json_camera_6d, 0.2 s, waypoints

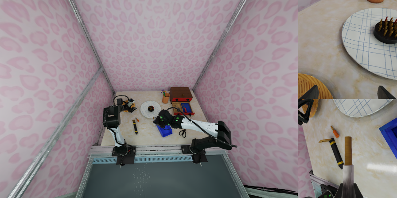R 54 210 773, -59 23 77, 74 54 40, 12. L -169 86 988, 69 -5 72, 60 60 -53, 69. Camera 887, -1 -64 -77
{"right": {"position": [0.054, 0.210, 0.773], "rotation": [0.322, -0.810, 0.489, 0.740, 0.538, 0.404], "gripper": 0.012}, "left": {"position": [-0.169, 0.086, 0.988], "rotation": [0.406, -0.796, -0.449, 0.597, 0.603, -0.529], "gripper": 0.069}}

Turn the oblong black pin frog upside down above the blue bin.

{"right": {"position": [0.054, 0.210, 0.773], "rotation": [0.322, -0.810, 0.490, 0.741, 0.538, 0.403], "gripper": 0.000}, "left": {"position": [-0.198, 0.089, 0.980], "rotation": [0.402, -0.817, -0.413, 0.638, 0.573, -0.514], "gripper": 0.069}}
